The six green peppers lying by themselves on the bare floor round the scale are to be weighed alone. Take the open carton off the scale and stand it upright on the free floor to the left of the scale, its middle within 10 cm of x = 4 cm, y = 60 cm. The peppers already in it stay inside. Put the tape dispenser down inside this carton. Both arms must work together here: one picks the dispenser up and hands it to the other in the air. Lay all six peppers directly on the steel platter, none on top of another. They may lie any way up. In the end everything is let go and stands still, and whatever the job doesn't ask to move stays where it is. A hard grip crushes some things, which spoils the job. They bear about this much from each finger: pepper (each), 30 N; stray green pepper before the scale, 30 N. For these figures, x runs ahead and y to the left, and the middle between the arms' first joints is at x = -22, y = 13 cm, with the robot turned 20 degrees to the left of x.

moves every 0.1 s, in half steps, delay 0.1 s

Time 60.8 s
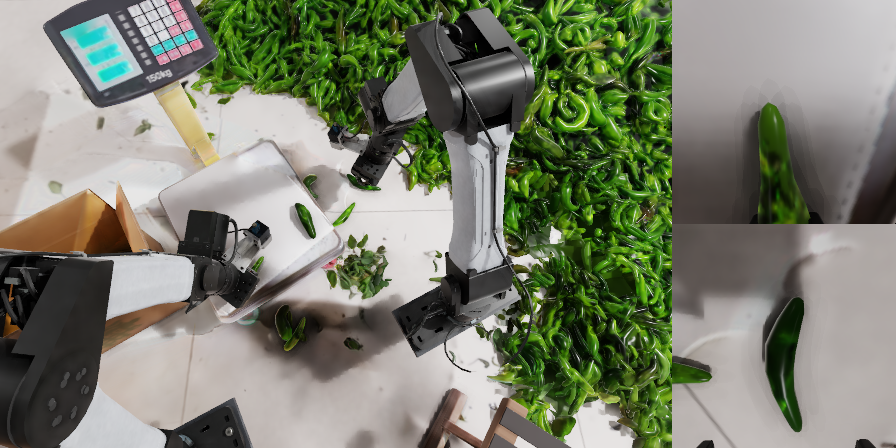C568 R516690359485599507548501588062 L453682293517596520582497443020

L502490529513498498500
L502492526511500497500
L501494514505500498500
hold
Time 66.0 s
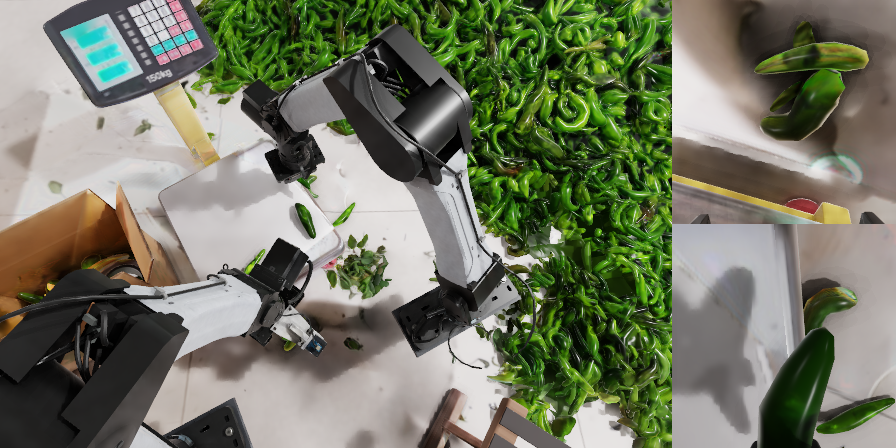C568 R475673347493599512590501544019 L469682277498599511438507422068

R422492475502542496500 L500520488502536517500
R420500474502542496500 L498522487501536519500
R417500477504544497500 L498524487500532516500
R419500478504542500500 L498526487500528516500
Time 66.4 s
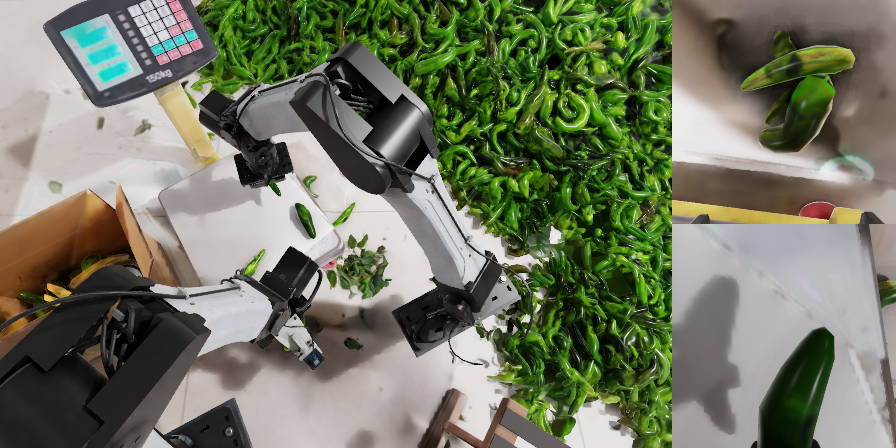C568 R461673343497599513596500527019 L471684276494599512425504434068

R427500483504540500500 L497524489499524513500
R448498487505532498500 L495520493500518512500
R465506492504526497500 L494516494501512510500
R475512495504518497500 L494512494502510508500
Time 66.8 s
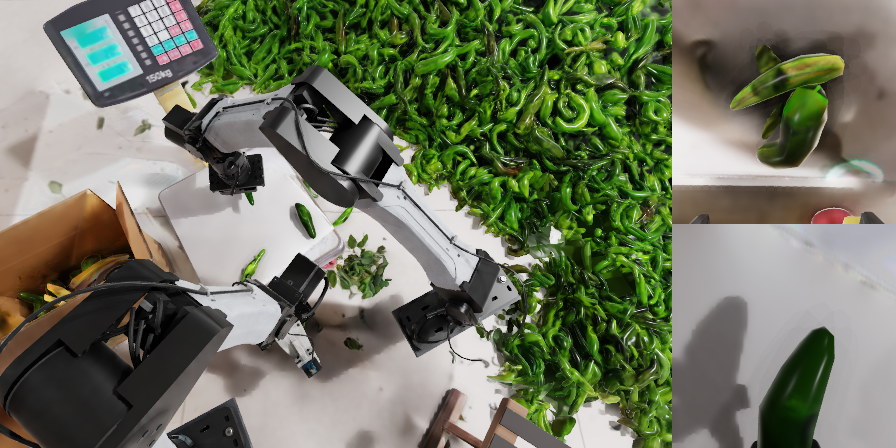C568 R450675340498599514599500511019 L471687275492599513418501443068

R478516499505514498500 L493512492501508507500
R478516499505510498500 L491510491500506509500
R476510498506506501500 L493510492500506509500
R473504499508506502500 L491510491500504509500
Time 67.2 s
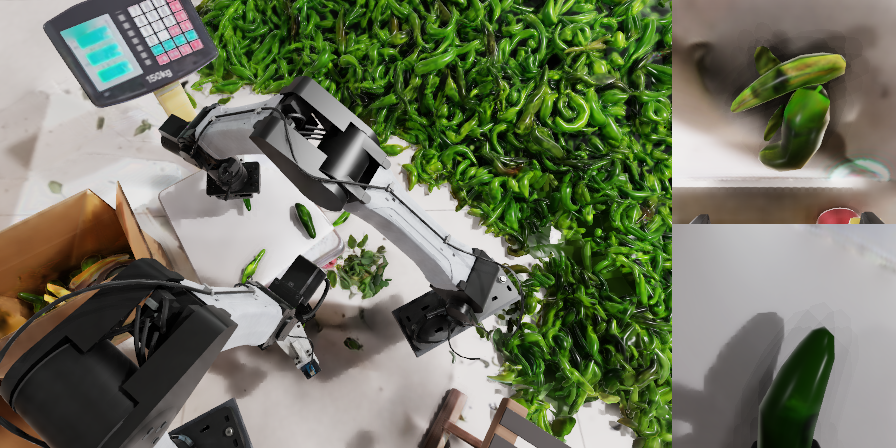C568 R448680339501599512600498505019 L472687275492599514416501445068

R474500502508504502500 L492510493501504507500
R471500502508504502500 L492510493501504507500
R473502503508504502500 L491510491498504508500
R478500502508502502500 L491510491498504508500
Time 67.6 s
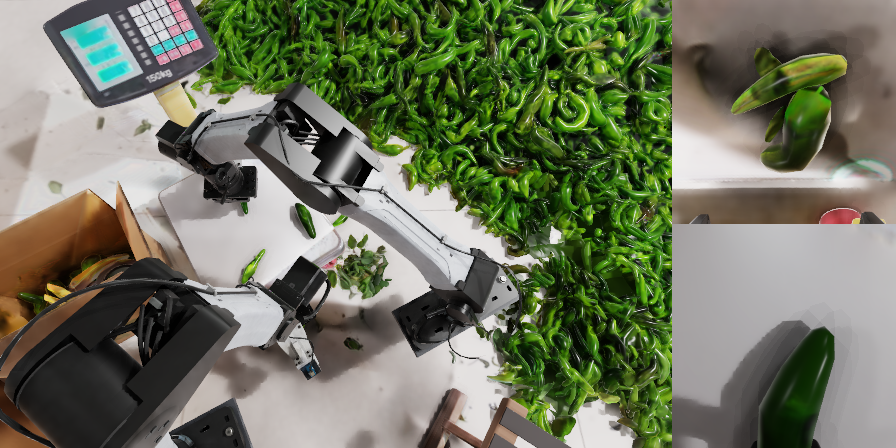C568 R446682338502599513600498502019 L472688275492599514416501446068

R483496502506502501500 L491508491498504508500
R485492503508500502500 L494506494499502506500
R485492503506500501500 L495502497
R486492504506500501500
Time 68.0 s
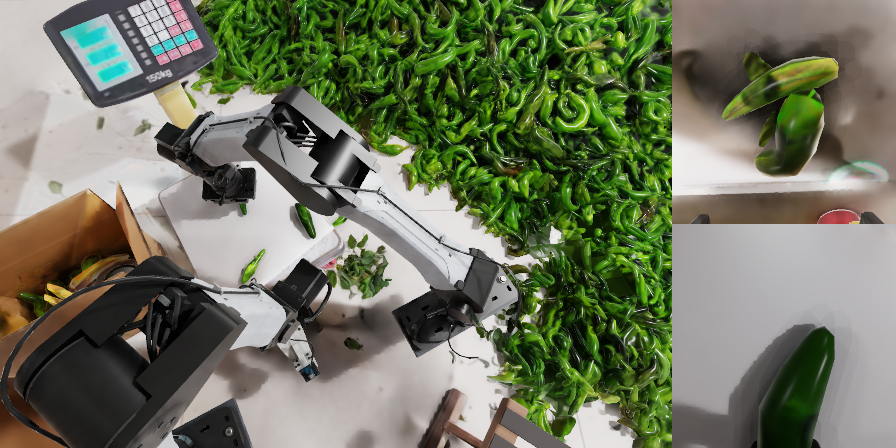C568 R446682338502599513600498501019 L471689274490599514415499448068

R486492504506500501500
R487492502506500501500
R492494502
R496496503
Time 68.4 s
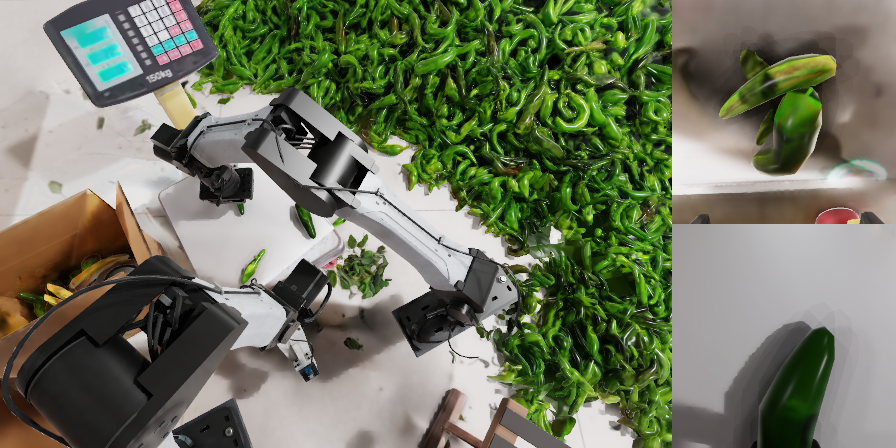C568 R444682338501599515600498501019 L471689274489598514415498448068

hold
hold
hold
hold
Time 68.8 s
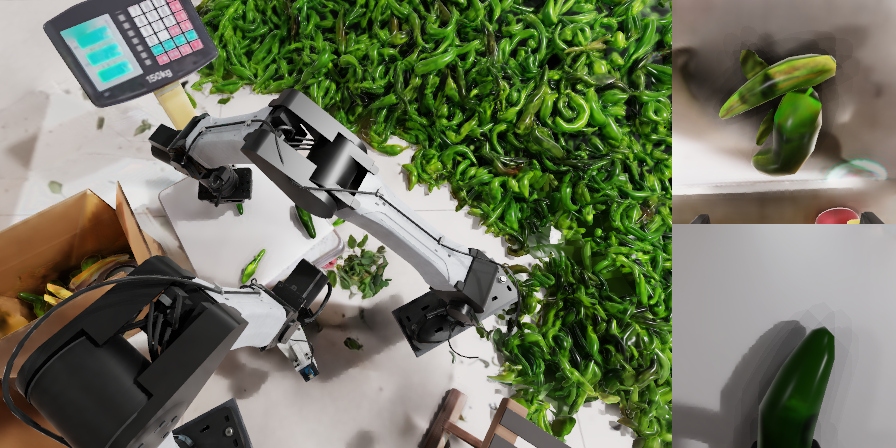C568 R444682338501599516600498501019 L471689274489598514415498448068

R500500500500500500540 L497526501500500500495
R500498500500500500540 L495552504500500500495
R515476501496506503526 L495572509501500498493
R531454501494512503500 L499574518505500496493
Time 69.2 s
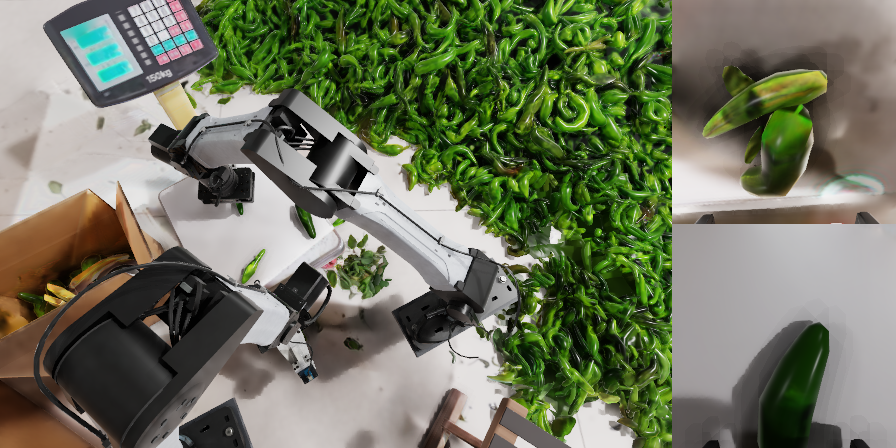C568 R444682338501599516600498501058 L469694272487599511415495448063

R559450501489518503500 L509556530508500493493
R576444503487524507500 L514540537512500491493
R576446507487528511500 L512524536511500492493
R569458508488528514500 L506520526508500493493
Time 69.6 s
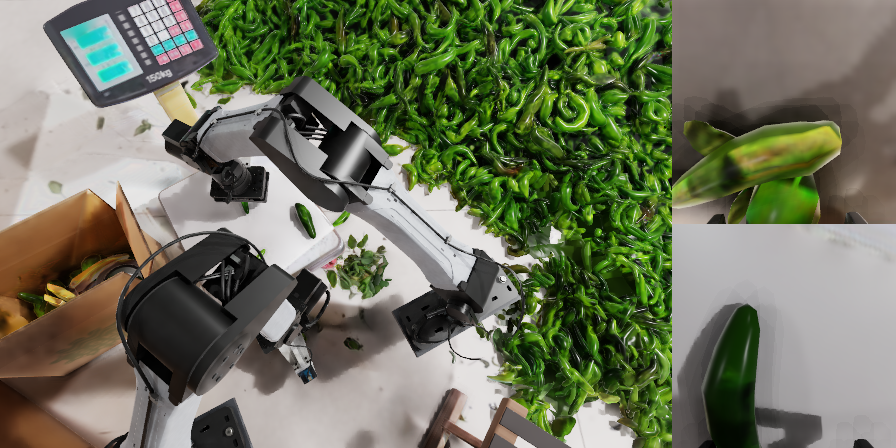C568 R454679338505599511600495493060 L469704273487599511414495448053

R562470504487526516500 L504514523507500495493
R561478502487524516500 L505512521506498497493
R565480502487526516500 L506508519505498496493
R570482502488526514500 L502510517504498497493
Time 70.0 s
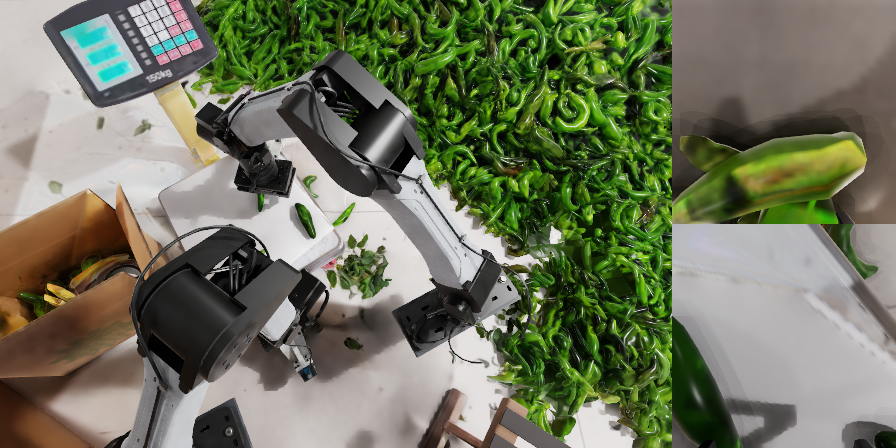C568 R466676339505600505598496480060 L469706274488599512414496449043

R571480505489528517500 L499512513504498497493
R570478506489528517500 L496514511503498499493
R541478504493520517500 L494514511503498499493
R542486503493520517500 L494514511503498499493
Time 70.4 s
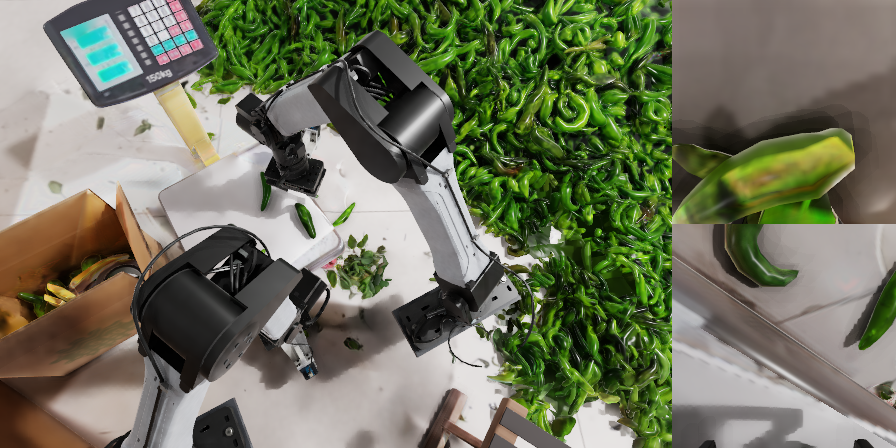C568 R480676340504600498594496466060 L470706275489599513414497449035

R548498499491522516500 L492516510502498501493
R540496494492516514500 L492516510502496501495
R542502503492520514500 L494486506502496501495
R537506507493520517500 L495456504502494501507
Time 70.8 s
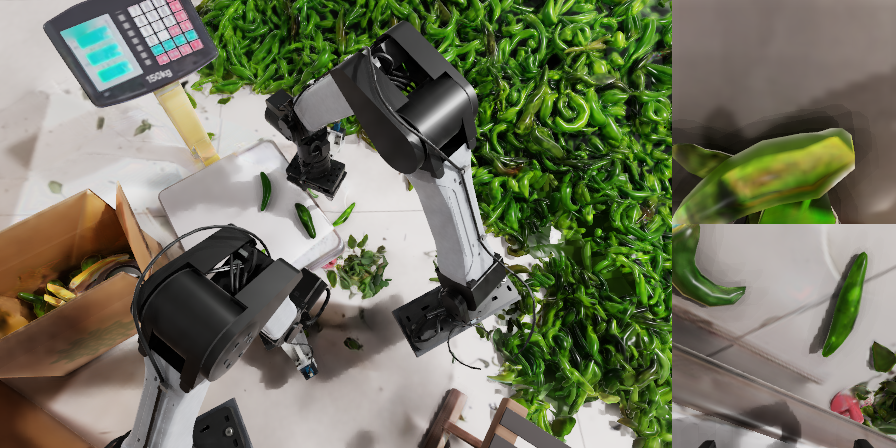C568 R488678339502600493590496457060 L470706275490599513414498449033

R536508501494518515500 L495444504503492499500
R536512501492518514500 L499420506503488499500
R531516501494516515500 L500410504503482499500
R531520501494518515500 L495406497500478500500
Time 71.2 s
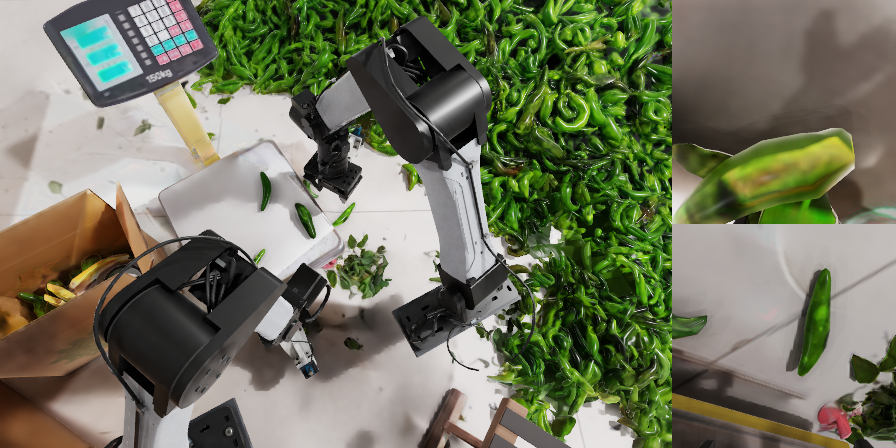C568 R496682340499599489586496449060 L470700275490598514414498448033

R531526497493516512500 L490404492499472502500
R525528496493514512500 L487404491496470503500
R521532491492512510500 L486404492496468503500
R518530487491510509500 L476408510496464503500
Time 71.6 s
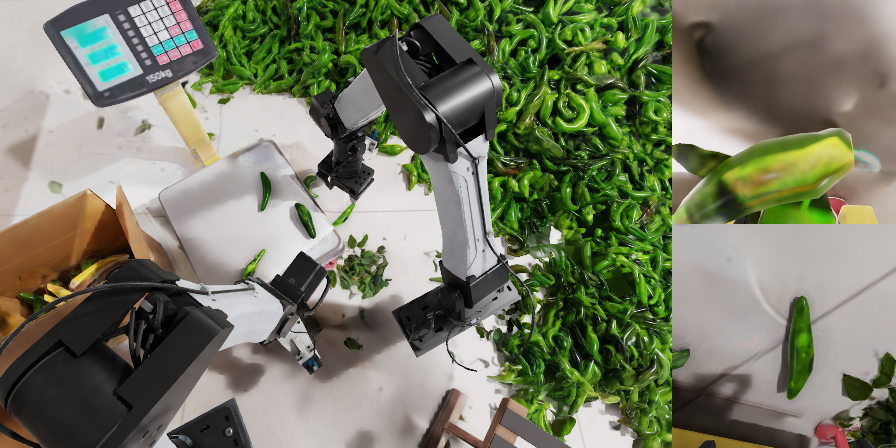C568 R502685342495599489581498441060 L471686276489598514420500440033

R516526488492508507500 L464412524499460502500
R511518488493506508500 L456424530498460504500
R507512488496504507500 L442440539498462504500
R504508484494502506500 L437454548499466502500
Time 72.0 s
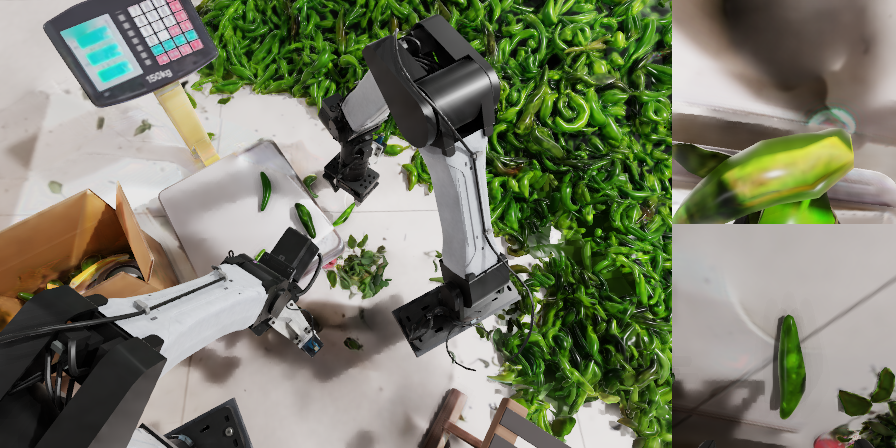C568 R504689342493599487578497438060 L468673280487598512431499428033

R501504485494502506500 L433462555500466500500
R501504485494502506500 L434472562502470501500
R501504485494502506500 L437482566502474501500
R503504486494502506500 L437492564500476500500
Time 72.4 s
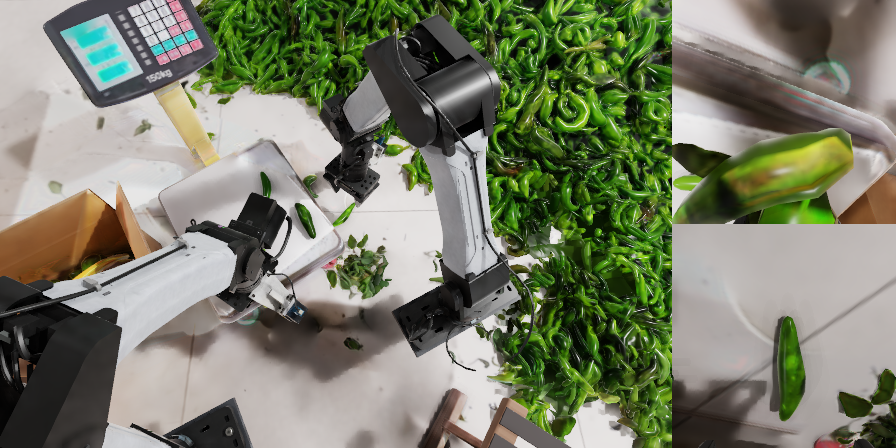C568 R505689342492599487578498438060 L458668288484598509445499416033

R502502488495500504500 L434496562500478500500
R499500493 L435494565500478500500
L437494566500480500500
L436502567500478500500
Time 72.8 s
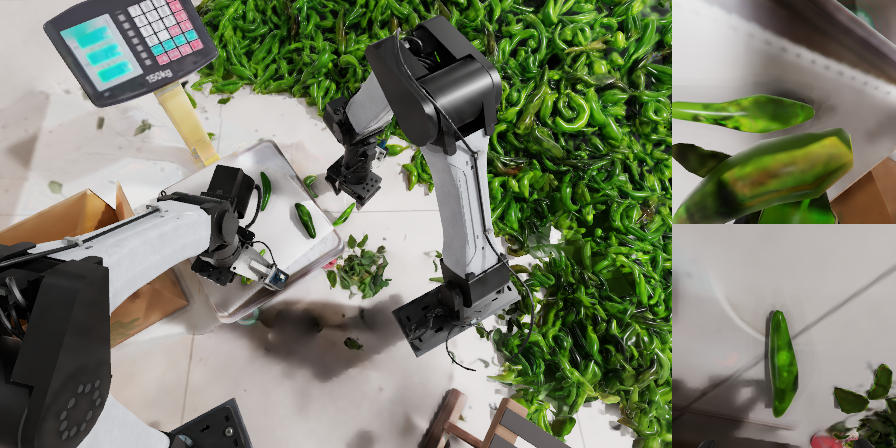C568 R505690340490598485577498437060 L446668299483598505459498409033

L436508563500478500500
L440512556500478500500
L457506540500484500500
L472514526502490501500
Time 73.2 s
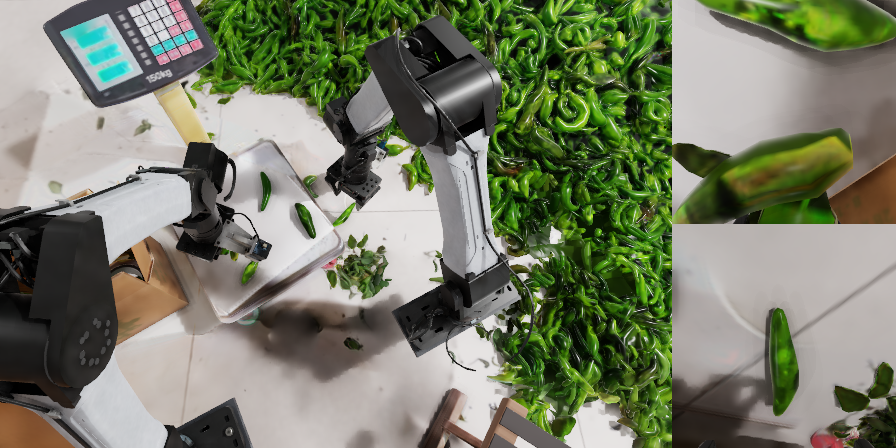C568 R505690340490598485577498437060 L437671309482598503470497405033

L483522518503494499500
L485530515503494499500
L484530521504494500500
L485522524507494499500
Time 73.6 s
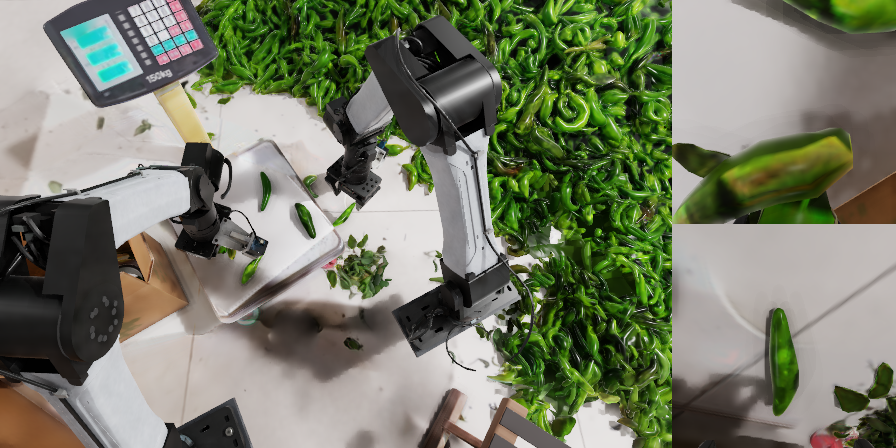C568 R505690340490598485578498437060 L435675309482598500472495404033

L486516525507494499500
L487512527509494500500
L488510525507494499500
L488510525509494500500
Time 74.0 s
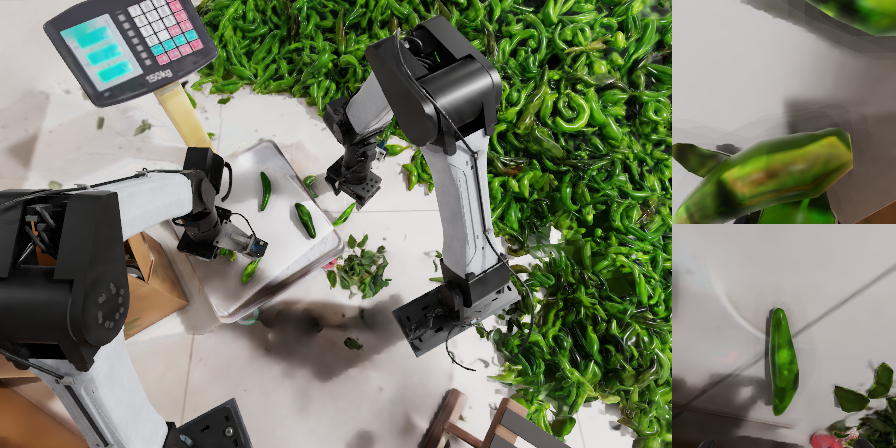C568 R505690340490598485578498437060 L434678310482598499473495404033

L486508525509494500500
L487504523509494500500
L488500521507494499500
L489498519507494499500
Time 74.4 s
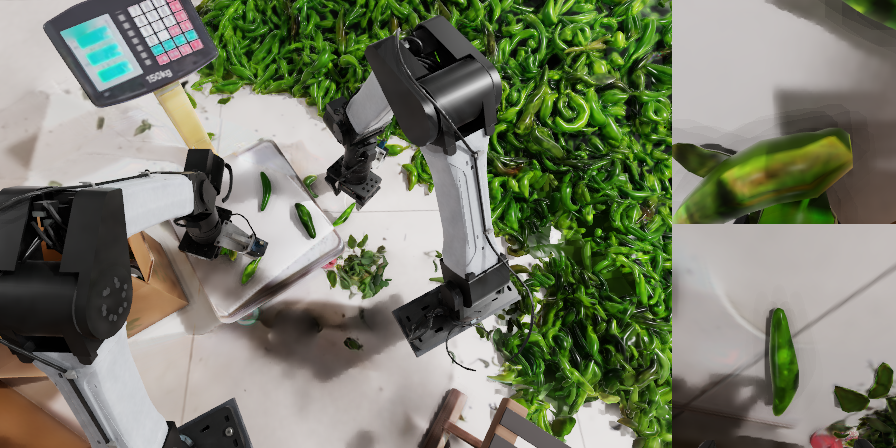C568 R505690340490598485578498437060 L433681311482598500474495404033

L490496518507494499500
L492496518507494499500
L490496518507494499500
L493496517504496500500
L496498511
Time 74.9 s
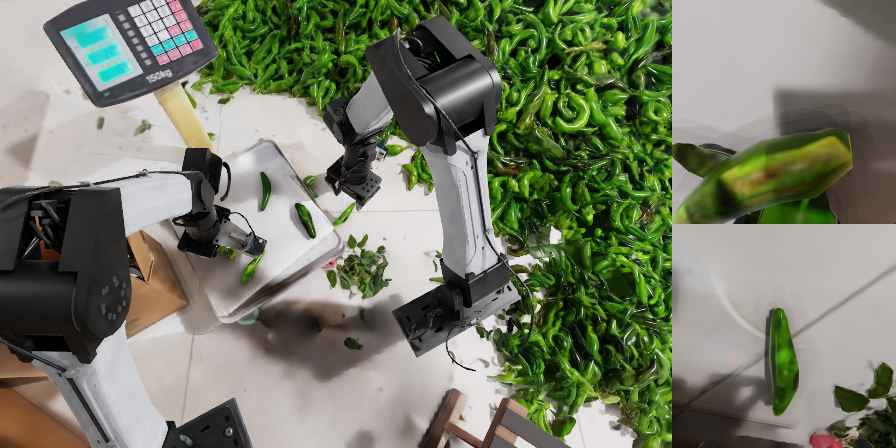C568 R505690340490598485578498437060 L433681311482598501475496403033

L499500506
hold
hold
hold
R497524494500496500495 L501498498500500500520
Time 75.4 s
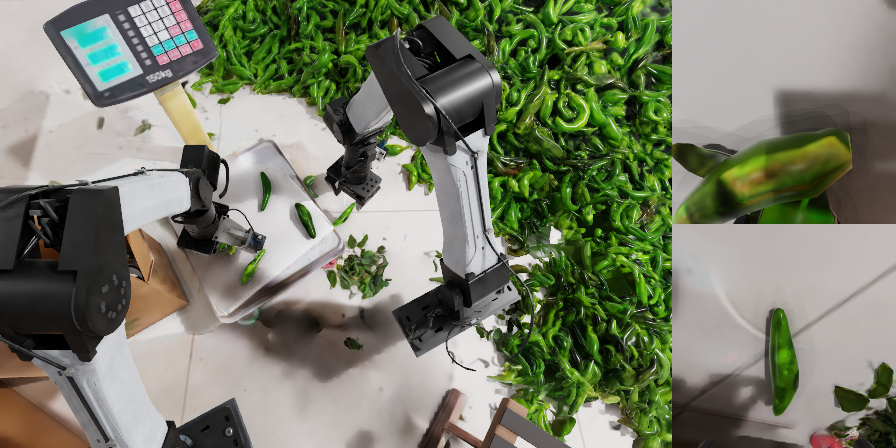C568 R505690340490598485578498437060 L432680313482598503476498403033

R491550488500492500495 L501496498500500500520
R488574484500494500492 L502478501500500500513
R487590477498494499492 L504458502
R488578480500496500492 L510434499
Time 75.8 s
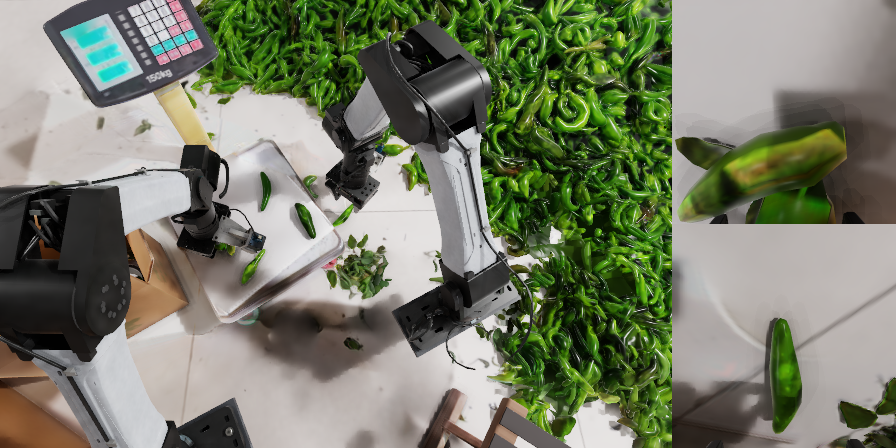C568 R504696339490598484579498439052 L432680313482598502476498403052

R489560491502500501492 L515414497
R488542500504502502492 L529406484
R490536501502502501492 L540410469
R492532498502502501492 L550434447
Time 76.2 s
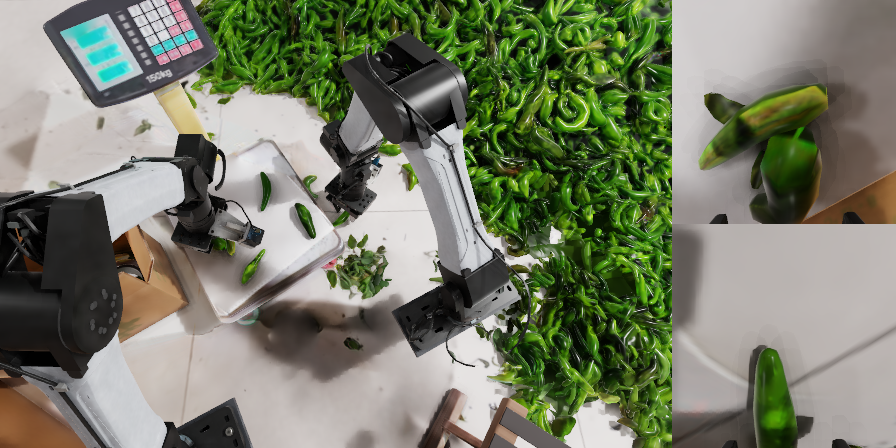C568 R504703337490598484580498440041 L434671313482598503477498403053

R492530498500502500492 L551456428
R492526498500502500492 L538472411
R494524499500500500492 L527474410
R494522499500500500492 L512470413
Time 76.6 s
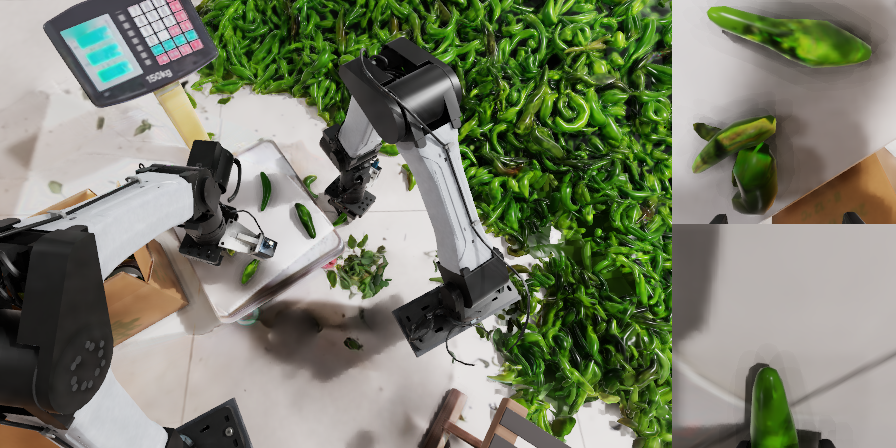C568 R503706337490598484580498440029 L441666304482598502476498403053

R493520501500500500492 L501466419
R494522499500500500492 L492468420
R495522497500500500492 L486472422
R500492500498500499492 L481476426
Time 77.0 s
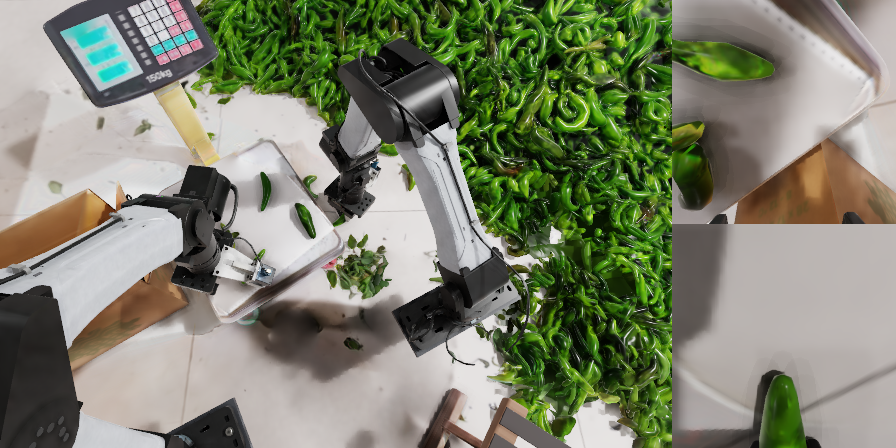C568 R503707337490598485580499440019 L441662291482598502477498403053

R507464504498500499492 L479478431
R511450506498502499495 L478482445
R510424508500500500495 L477484446
R511414509500500500506 L480484445
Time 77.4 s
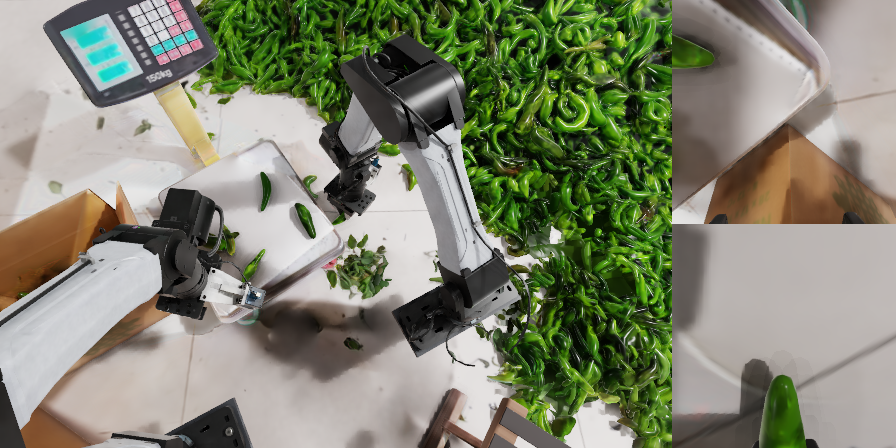C568 R503702337490598485580499440017 L438659282482598503479499402053

R517410502 L478486440497506501500
R518408496 L485488453497506501500
R516410491494500494500 L492492468497506501500
R515408490494500494500 L497496480497506501500
